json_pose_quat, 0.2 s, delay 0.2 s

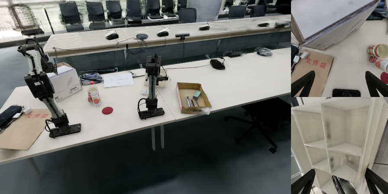R 374 -470 73, 66 -32 -68, -62 30 -73, 94. L 276 361 310, 45 2 -89, 3 -100 -1, 94. Camera -793 -48 849, 75 -20 -63, -26 -96 0
{"right": {"position": [0.374, -0.470, 0.073], "rotation": [0.210, -0.487, 0.777, -0.338], "gripper": 0.094}, "left": {"position": [0.276, 0.361, 0.310], "rotation": [0.007, -0.972, -0.012, -0.234], "gripper": 0.094}}

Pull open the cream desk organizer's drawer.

{"right": {"position": [0.358, -0.463, 0.061], "rotation": [0.226, -0.491, 0.765, -0.350]}}
